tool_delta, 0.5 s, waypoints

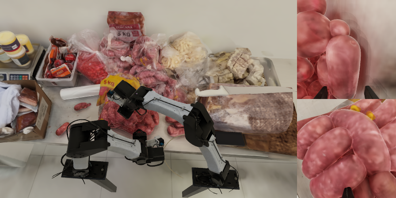R -129 791 438, -40 89 22, 49 1 87, 0. L -50 878 344, -9 58 81, 2 81 -58, 49. Camera 914, 0 84 54, 100 0 0

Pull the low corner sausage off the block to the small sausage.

R508498510500503499500 L505497503500503497495
